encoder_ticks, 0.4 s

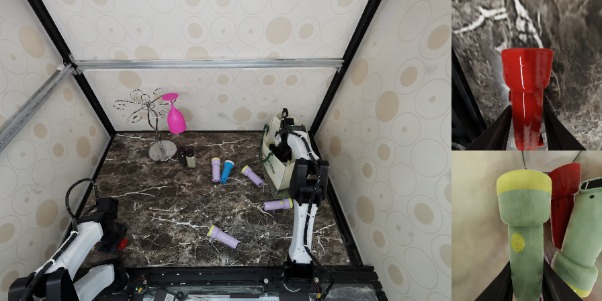R joints -4 132 116 -63 -10 2, 492 -306 72, 20 16 -97, -7 -98 -18, 35. L joints 8 60 25 -51 -11 -69, 131 355 17, 4 19 -98, 98 -19 0, 49. Camera -120 -59 878, 64 -2 -77, -1 -100 1
2004,3546,3367,1326,1932,2070,35,2138,2725,2329,1471,1928,1258,49

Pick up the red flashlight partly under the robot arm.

2003,3562,3361,1321,1918,2070,20,2138,2725,2329,1471,1928,1258,20
